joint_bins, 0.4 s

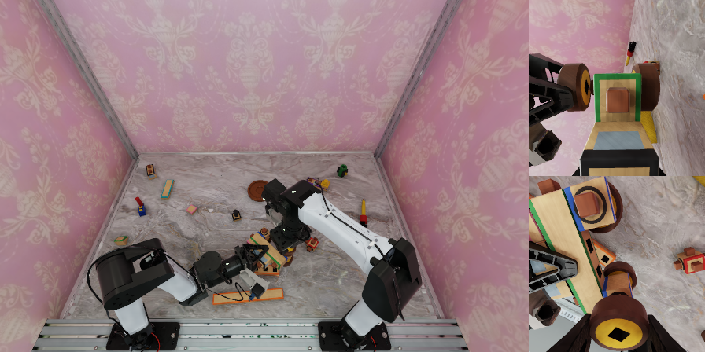R joints 40 92 83 -81 -4 6, 208 -119 157, -5 5 -100, 54 -84 -7, 51. L joints -57 104 21 78 5 89, 213 -49 110, 47 -88 -9, -7 7 -100, 31. Camera -114 -57 872, 64 1 -77, 0 -100 -1

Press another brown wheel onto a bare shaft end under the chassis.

125 126 120 136 123 127 113 128 128 128 128 128 128 57
